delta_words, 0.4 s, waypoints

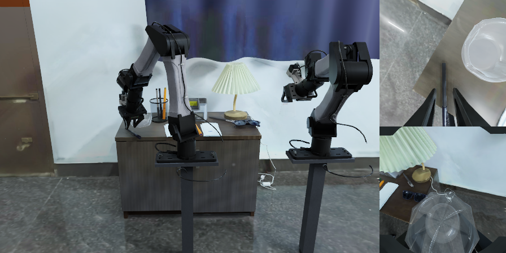R 410 378 1329, -25 59 77, 96 1 30, 60. L -251 483 1311, -22 91 34, 84 1 54, 33. Camera 691, 0 35 94, 100 1 0

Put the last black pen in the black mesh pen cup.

R right 0 tipaway 0 close 11 L left 7 up 12 away 23 tipnear 1 tipright 1 open 1
